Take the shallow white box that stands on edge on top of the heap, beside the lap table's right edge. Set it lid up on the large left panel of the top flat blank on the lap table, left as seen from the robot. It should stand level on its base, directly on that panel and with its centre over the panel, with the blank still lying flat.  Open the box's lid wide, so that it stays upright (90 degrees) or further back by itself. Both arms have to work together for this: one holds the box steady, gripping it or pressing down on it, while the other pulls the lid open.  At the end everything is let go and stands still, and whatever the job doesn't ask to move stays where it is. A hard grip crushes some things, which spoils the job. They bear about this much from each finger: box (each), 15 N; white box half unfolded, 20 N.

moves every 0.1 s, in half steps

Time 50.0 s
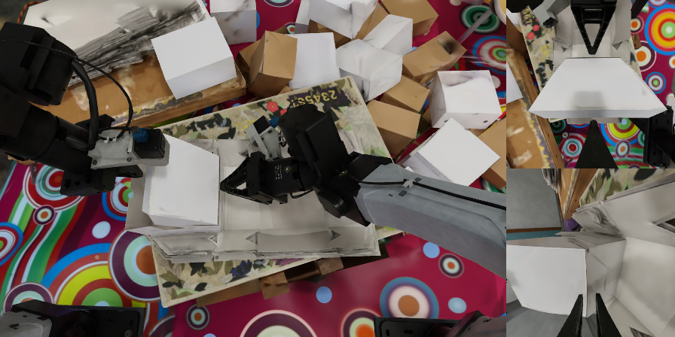C570 R488632290413550498550587500019 L458613291539592499501498400000

R499518496 L545482495
R499520496 L548474502499498504500
R499522496495500495500 L551466508501496504500
R499524494495500495500 L555464509503496505500
R499526496495500495500 L558468507503494505500
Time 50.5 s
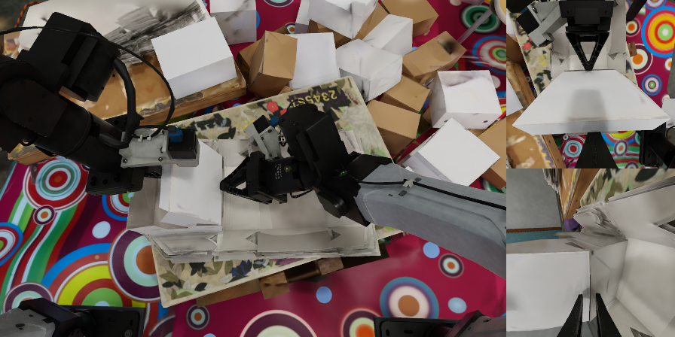C570 R488631291413549498549587501019 L467610290536593497499497400000

R501526496495500495500 L558474507503494505500
R501528496495500495500 L558478507501494504500
R501530496495500495500 L560482508503494505500
R501532496495500495500 L562484506504494503500
R501534496495500495500 L564488506504494501500
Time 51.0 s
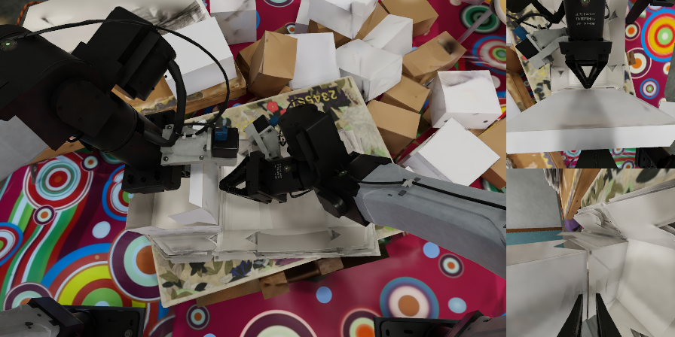C570 R488631291413549499549587501019 L477610289532595496499496400000

R501534494495500495500 L567492511504494499500
R501534492493500495500 L569498511505494497500
R503536492493500495500 L569500509505496497500
R503538492493500493500 L547494508505496497500
R504540490491500492500 L529488509507496497500
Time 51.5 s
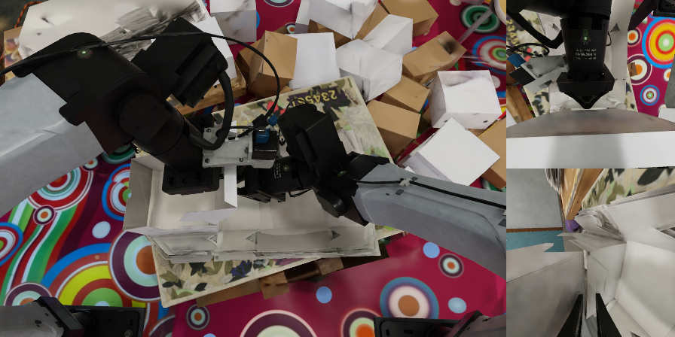C570 R487632291413549499548587502019 L488613289531595495500495400000

R506538491491500492500 L492482511507496497500
R506536491493500493500 L468482509507498497500
R504534490493500493500 L442486507507500497500
R504536490493500493500 L421492499507502495500
R506534491493500495500 L430490495507504495500
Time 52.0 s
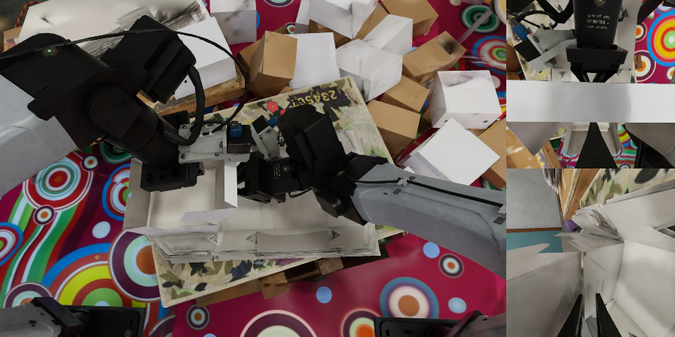C570 R487633291413549499549587501019 L480614291530595497505495400000

R505530493493502495500 L435492491507508493500
R505520493495502495500 L433498491505508495500
R505516493 L423502489505508495500
R505512495 L449496490505510495500
R503510494 L451496490505510493500
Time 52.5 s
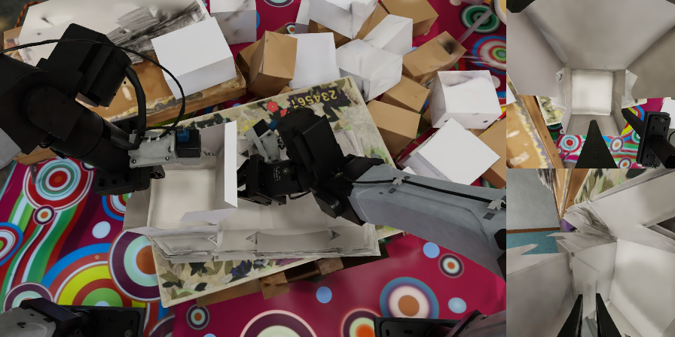C570 R488635291414550498550586500019 L464616291530595498506496400000

R503506496 L443498491505510493500
R500504498 L431502491505508495500
L453496492507510495500
L463496492507512493500
L467496491505510493500
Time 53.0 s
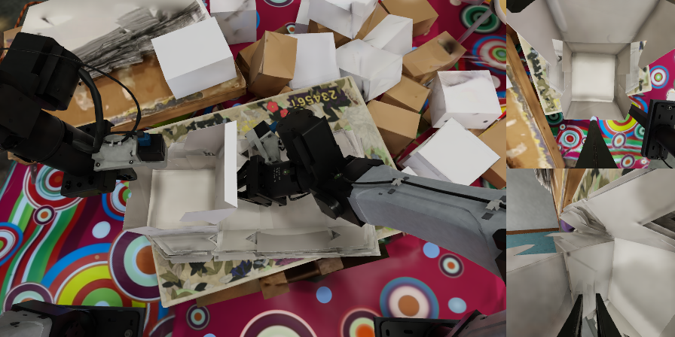C570 R488636291414551498551586498019 L451619291531595498505496400000

L467496491505508495500
L475494492507510495500
L481492493507508495500
L485492493505508495500
L489492494505506495500
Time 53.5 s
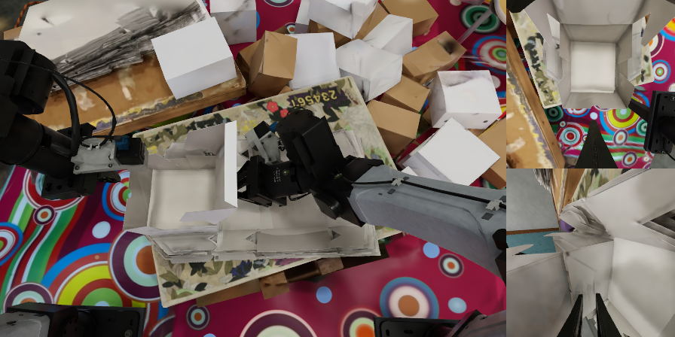C570 R488636290414551498551586498019 L445620291531595498504497400000

L491492492505506495500
L491494492505506495500
L489492492505504495500
L495490493505504497500
L501488494505504497500
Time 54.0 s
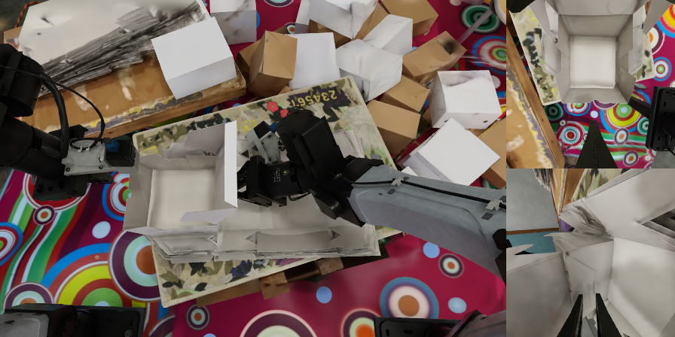C570 R488636290414551498551586498019 L442621291532595498503497400000

L505488495505504497500
L505488495505504497500
L505488495505502497500
L505488495
L505490495
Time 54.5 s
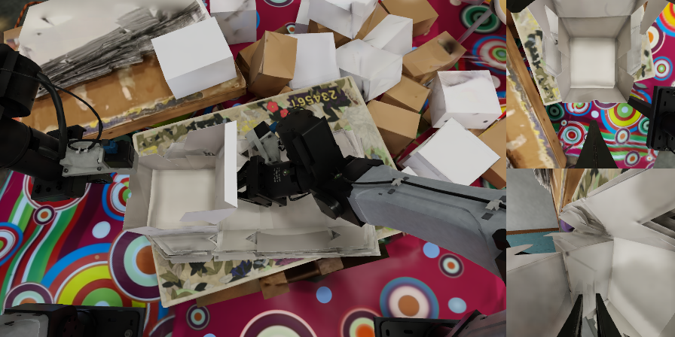C570 R488636290414551498551586498019 L442620291532595499502499400000

L505494497
L502500498
L502500498
hold
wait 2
L494518499498500512500
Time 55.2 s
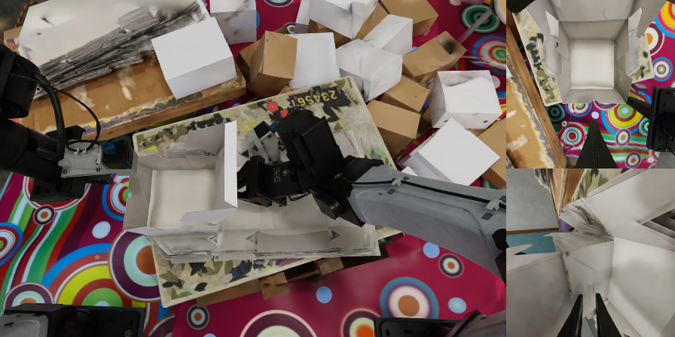C570 R488636290414551498551586498019 L442619290533594500502499400000

R500498500 L488536500498500524500
L482550499498500534500
R500496500 L479556505500498538500
R500496500 L479560505500496538500
R500494500 L481564505498494536500
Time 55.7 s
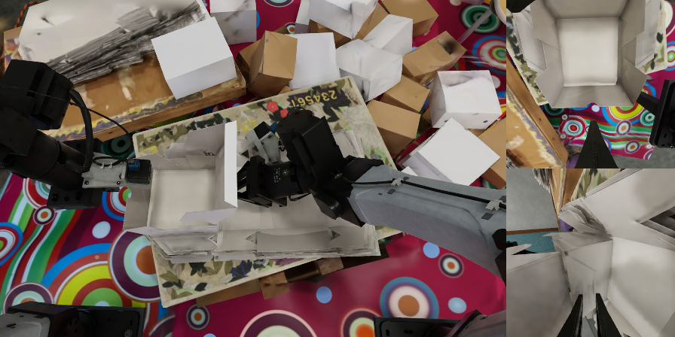C570 R488636290414552498552586498019 L442628289517598499498499400000

R500494500 L487562506497492532500
R500494500 L489558504497492530500
R500494502 L499538506498492522500
R500494502 L507522505499494516500
R500494502 L515510509501494508500
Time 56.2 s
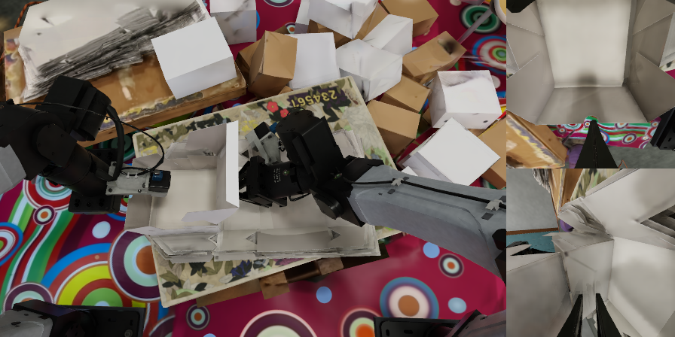C570 R488637290414552498552586498019 L443635289506600498499498400000

R500494502 L519506509501494504500
R500494502 L520502511500494502500
R500494502 L522500512
R500494502 L522498514
R500494502 L523494518502496498500
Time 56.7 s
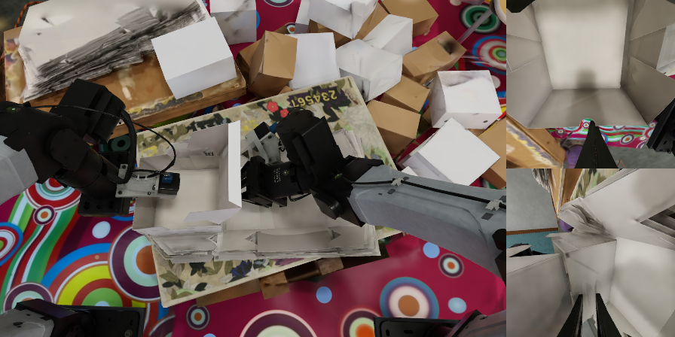C570 R488637290414552498552585498019 L446636287506600497500497400000

R500494502 L523492520503496496500
R500494502 L525490520503496496500
R500494502 L523492520
R500494502 L519492519
R500494502 L515494519
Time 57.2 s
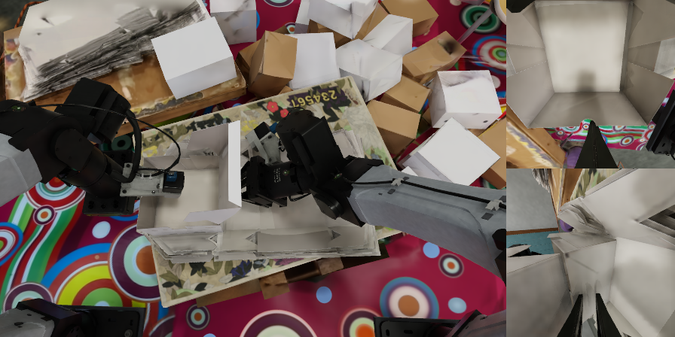C570 R488637290414552498552585498019 L448635288507600497501497400000

R500494500 L513494518
R498494500 L513494518
R498494500 L513494518
R500496502 L510496516
L505498509
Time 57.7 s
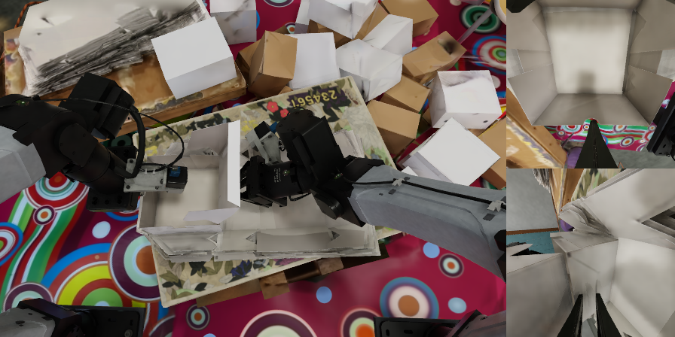C570 R488636290414552498552586498019 L449635289507600497502497400000

L501498506
hold
hold
hold
hold
R514494500 L490500500
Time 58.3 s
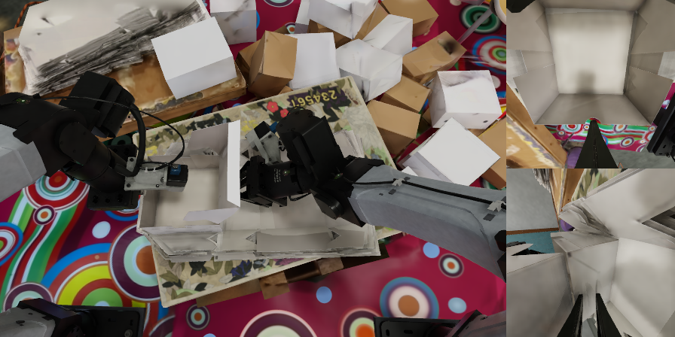C570 R488636290414552498552586498019 L449634290507600498502498400000

R528490501 L478498500
R541486499 L470494499
R551490496 L464490498500502498500
R556488491 L468468497502504490500
R559486485 L472448495503504482500
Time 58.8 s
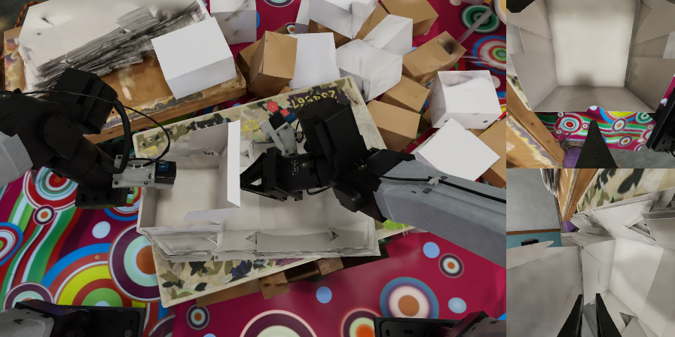C570 R496630292414551499551586499019 L444633290509599496504495400000

R559474485498496500511 L482424499507506471513
R557468487498496502511 L489412502510506465513
R551470488498496502535 L496412501508508461540
R544470491500496502530 L498416500509508457538
R535466494502496502540 L500420498509508455540
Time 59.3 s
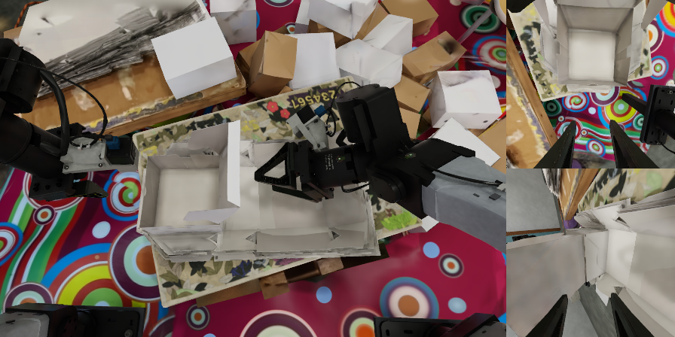C570 R507622290415552498552585497065 L441618290530595496505495400054

R533460499502496502535 L502422498509508455540
R517468505503496505520 L508444499511510467532
R507482505505496505500 L510468500509508479514
L509486495506508489500
L503492494503504492500
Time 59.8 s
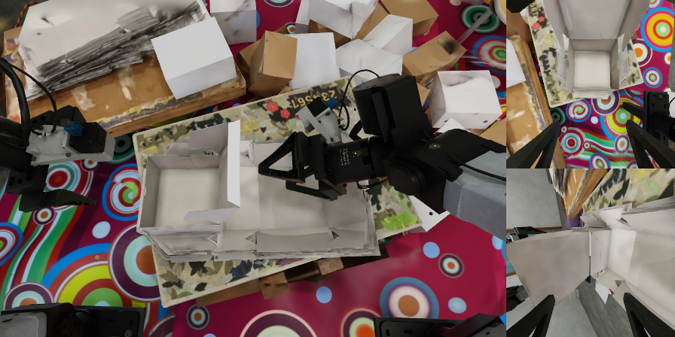C570 R510617290414551498551586500092 L442610291545590499502497400092

R502504500 L499492494
R502504500 L497494493
R502504500 L497496495
R502506500 L499496496
R500506500 L499496496
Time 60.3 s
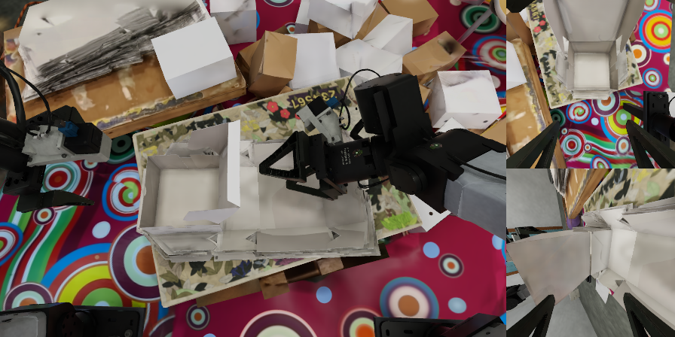C570 R510617290414550498550586500092 L442610291547588499501498400092

R500506500 L501498496
R500506500 L500498498
R500506500
R500506500
R500506500
R500506500
R500506500
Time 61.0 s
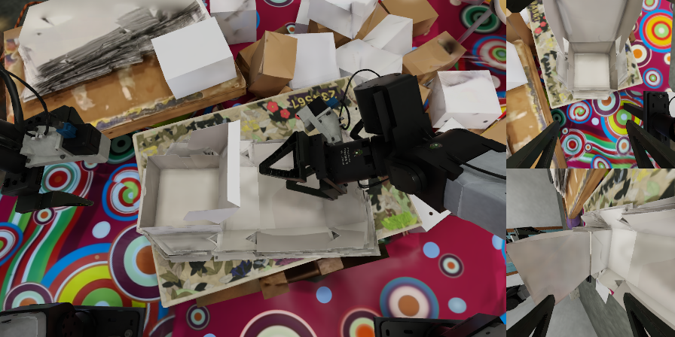C570 R510617290414550497550586500092 L442609291547588499501499400092

R500504500
hold
hold
hold
hold
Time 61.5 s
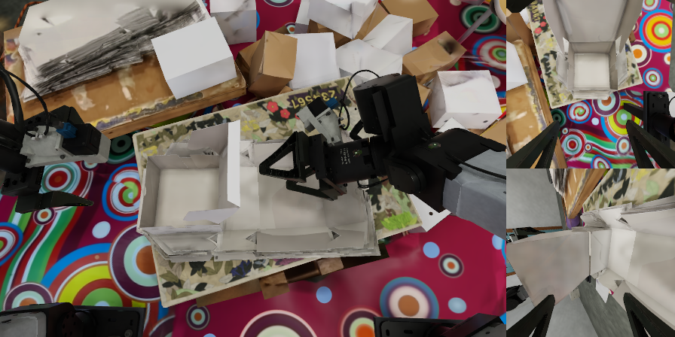C570 R510617290414550497550586500092 L442609291547588499501499400092

hold
hold
hold
hold
hold
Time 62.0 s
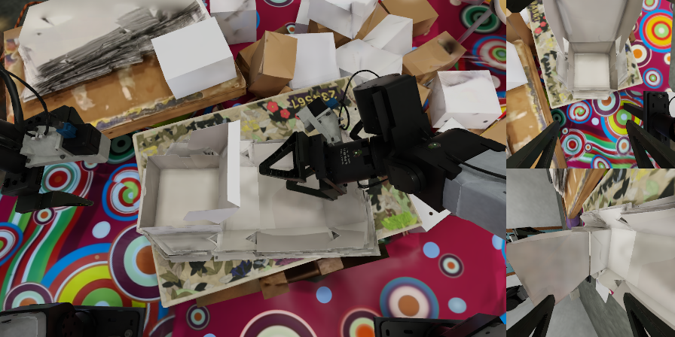C570 R510617290414550497550586499092 L442609291547588499501499400092

hold
hold
hold
hold
hold
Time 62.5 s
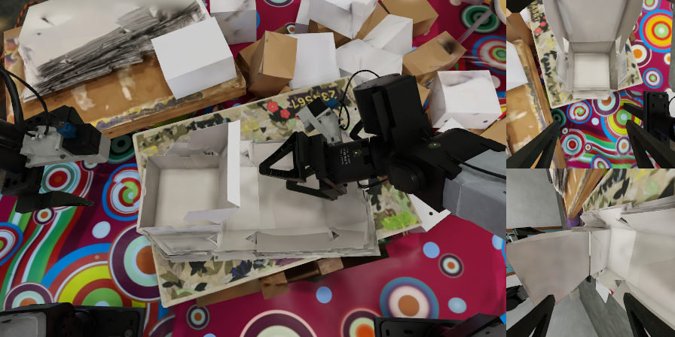C570 R510617290414550497550586499092 L442609291547588499501499400092

done
